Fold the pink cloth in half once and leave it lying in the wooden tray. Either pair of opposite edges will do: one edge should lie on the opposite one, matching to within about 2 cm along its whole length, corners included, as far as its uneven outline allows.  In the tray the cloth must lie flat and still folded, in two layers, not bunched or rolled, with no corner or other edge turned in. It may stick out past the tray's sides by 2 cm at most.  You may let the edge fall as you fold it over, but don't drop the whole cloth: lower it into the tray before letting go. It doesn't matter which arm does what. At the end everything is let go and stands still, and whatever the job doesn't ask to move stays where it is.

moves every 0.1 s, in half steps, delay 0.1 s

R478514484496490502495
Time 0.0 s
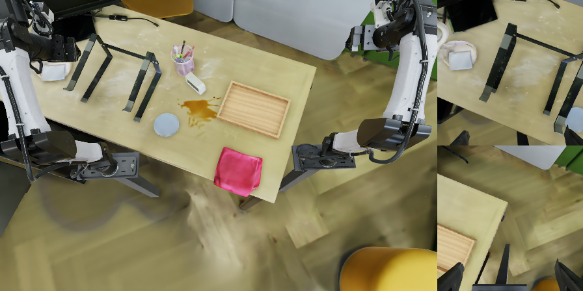C573 R608674383497588547600502503092 L386673377498587549600500504092

R456528470494480502495
R438536458492472504500
R430530452494470506494
R428528452496470506495
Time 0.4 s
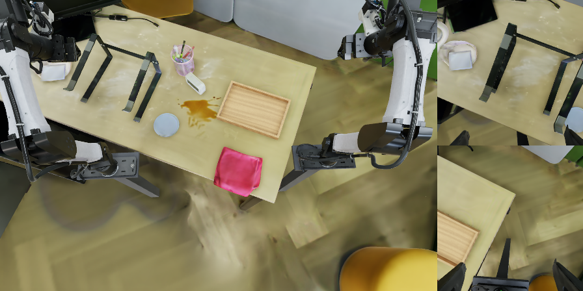C573 R602680379492591541599503512086 L386673377498587549600500504092

R428532452494470508500
R430532452494470508494
R430532454494470508494
R430532456494470508500
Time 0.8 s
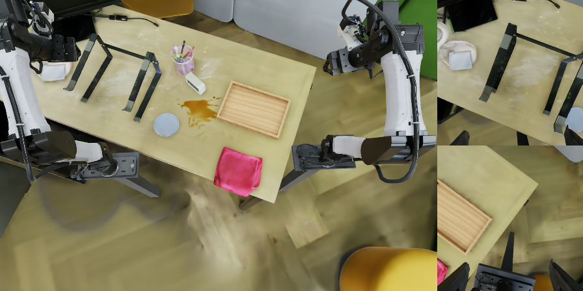C573 R590687371484593534595506529079 L386673377498587549600500504092

R432532456494472510495
R432532456494474510495
R432532456494476510500
R430532456492476510494
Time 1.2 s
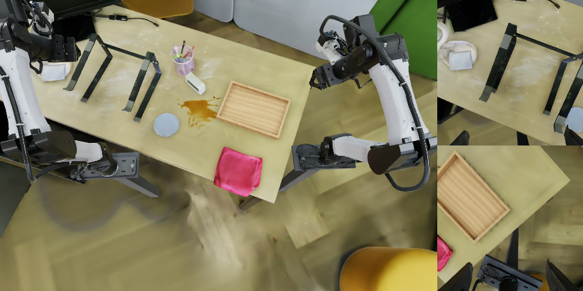C573 R579693363477594525588509546073 L386673377498587549600500504092

R430534454490476512494
R432534454490478512500
R432534452490478512494
R432532452490478510494
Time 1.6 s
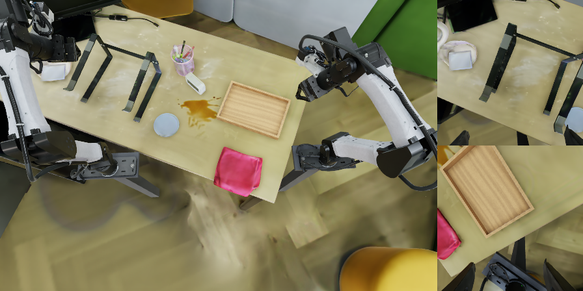C573 R568700356471594516579514560066 L386673377498587549600500504092

R432532452488478510500
R434534452488478510495
R432538450486478510495
R434540450484478508500
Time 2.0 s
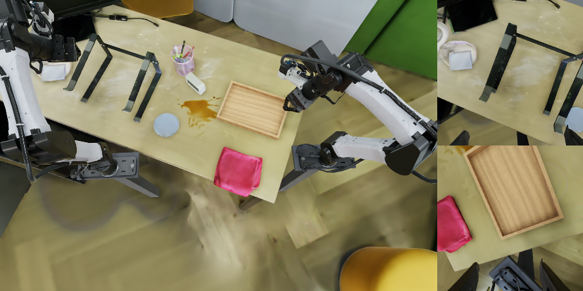C573 R557706349466594507567519572059 L386673377498587549600500504092

R434540448484478506494
R434538448484478506494
R436538448482476506500
R436538448482476506494
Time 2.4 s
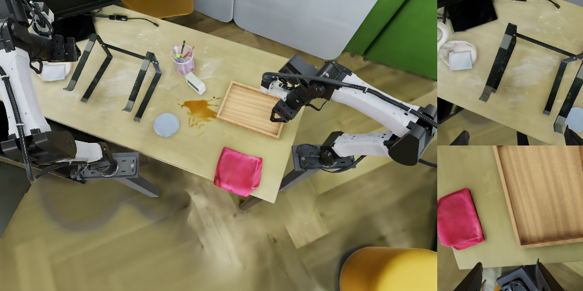C573 R546713342463593496554525580053 L386673377498587549600500504092

R436540448482476506494
R440536448484476506500
R460526460486484504500
R466520464488488504495
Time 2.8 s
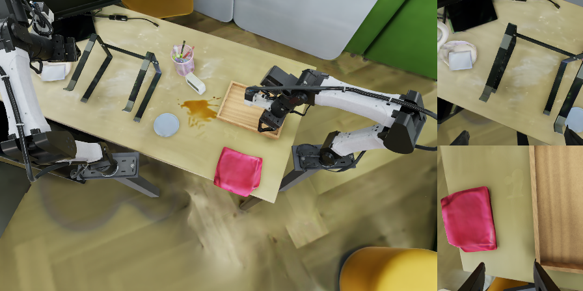C573 R536720335463592485541531586047 L386673377498587549600500504092

R468516468490488504495
R468518468488488502500
R474516472490490502500
R476512478492492504500
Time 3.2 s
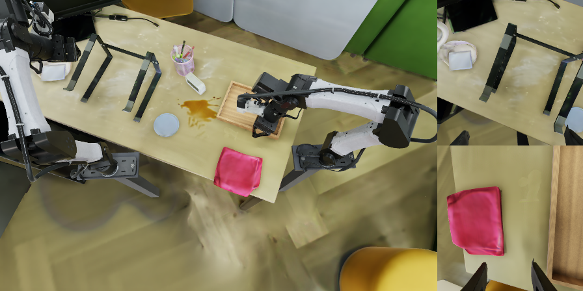C573 R532723331463591479535534587043 L386673377498587549600500504092

R478508480492492504500
R482508480492494502500
R482508480492492502500
R480504482494492504500
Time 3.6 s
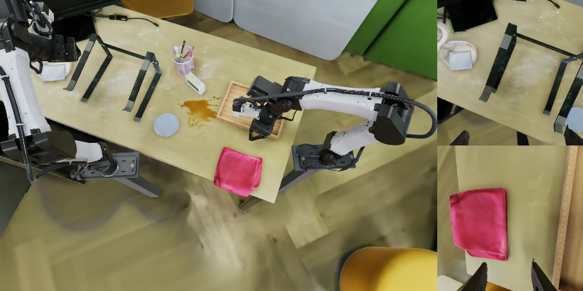C573 R529725329464590476532536588043 L386673377498587549600500504092

R482504484494494504500
R484500488496496504500
R488498490496496504500
R490496492496498504500
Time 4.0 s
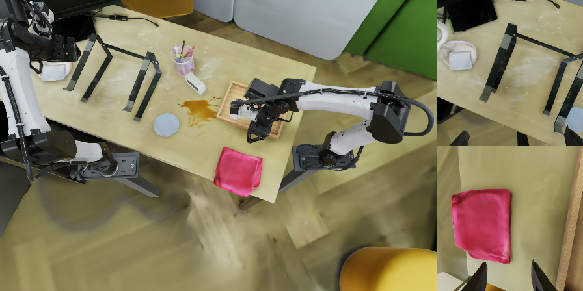C573 R528726328464590474530537588043 L386673377498587549600500504092

R490496492496498504500
R490496494496498504500
R492496494
R494496494
R494496496
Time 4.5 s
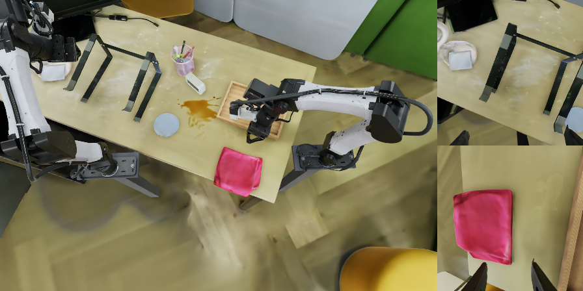C573 R527726327464589473529538588043 L386673377498587549600500504092

R496496498
R496496500
R498496502
R498498502
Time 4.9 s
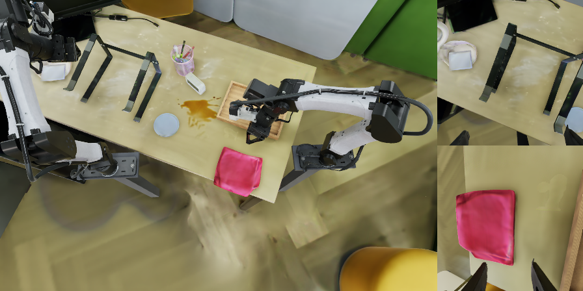C573 R527726327463589472528539587043 L386673377498587549600500504092

R498496502
R498496502
R498498502
R498498502
R498498502
R498498502
R498498502
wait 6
R496526490492500500500
R492552478484500500500
R502574464476498496500
R520582454472498490500
R522570456474500490500
